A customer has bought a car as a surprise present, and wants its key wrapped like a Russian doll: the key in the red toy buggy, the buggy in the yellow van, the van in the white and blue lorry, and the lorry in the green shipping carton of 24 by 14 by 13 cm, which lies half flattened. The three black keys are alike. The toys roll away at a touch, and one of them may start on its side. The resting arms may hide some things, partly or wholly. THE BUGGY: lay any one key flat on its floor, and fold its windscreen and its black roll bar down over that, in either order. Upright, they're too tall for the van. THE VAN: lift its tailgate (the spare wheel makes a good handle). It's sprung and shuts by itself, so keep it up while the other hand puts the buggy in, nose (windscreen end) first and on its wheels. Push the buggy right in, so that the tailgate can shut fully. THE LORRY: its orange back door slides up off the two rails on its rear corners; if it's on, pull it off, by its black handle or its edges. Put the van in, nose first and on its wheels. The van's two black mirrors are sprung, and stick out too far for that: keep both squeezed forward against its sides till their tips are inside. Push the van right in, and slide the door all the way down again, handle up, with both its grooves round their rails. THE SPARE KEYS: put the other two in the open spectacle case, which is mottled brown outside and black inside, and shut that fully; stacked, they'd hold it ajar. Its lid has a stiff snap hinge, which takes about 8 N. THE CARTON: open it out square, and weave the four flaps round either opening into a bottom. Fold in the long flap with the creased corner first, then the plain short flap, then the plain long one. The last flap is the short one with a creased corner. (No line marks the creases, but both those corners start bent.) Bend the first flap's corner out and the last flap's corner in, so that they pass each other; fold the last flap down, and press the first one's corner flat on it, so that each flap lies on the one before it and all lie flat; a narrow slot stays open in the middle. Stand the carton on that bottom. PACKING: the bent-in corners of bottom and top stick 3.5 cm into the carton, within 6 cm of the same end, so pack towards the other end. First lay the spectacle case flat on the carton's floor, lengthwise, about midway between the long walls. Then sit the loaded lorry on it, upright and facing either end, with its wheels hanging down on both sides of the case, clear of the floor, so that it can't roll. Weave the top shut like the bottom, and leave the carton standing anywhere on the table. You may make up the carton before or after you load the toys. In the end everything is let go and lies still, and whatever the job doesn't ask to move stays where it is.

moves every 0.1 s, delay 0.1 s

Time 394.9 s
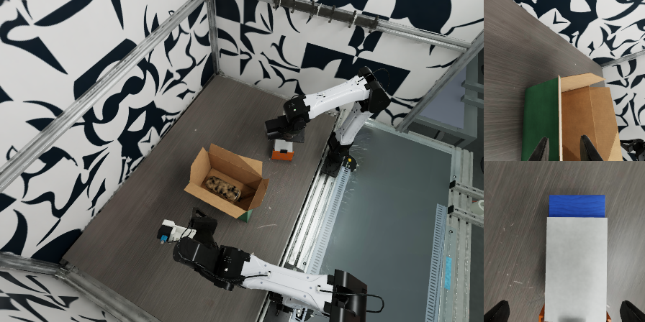C561 R549707395501589545599504490091 L469680305464542583534423554029

R509507501498502496500
R509507501498502495500
R510507501498502495500
R510507501498502495500
R510507500498502495500
R510507500498502495500
R509507501498502495500
R510507501498501495500
R510507501498501495500
R510507501498501495500
R509506500498501495500
R510506500498501495500
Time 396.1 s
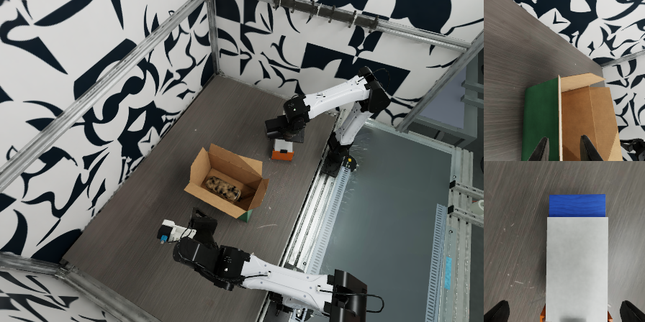C561 R549707395501590545599504489091 L469680305464542583534423554029

R509505500499501495500
R508505501499501495500
R508505501499501496500
R508505501499501496500
R508505501499501496500
R508505501499501496500
R508505500499501496500
